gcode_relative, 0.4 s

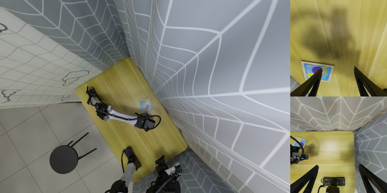R 272 -354 311, 47 -1 -88, -1 -100 1, 92. L 268 -40 51, -2 2 -100, -99 11 2, 73. Camera 368 55 1078, 2 3 -100, 84 -54 0

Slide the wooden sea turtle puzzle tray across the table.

T2 G91 G1 X31.7 Y45.1 Z3.4 A0.0 B0.2 C-3.5 S71.7
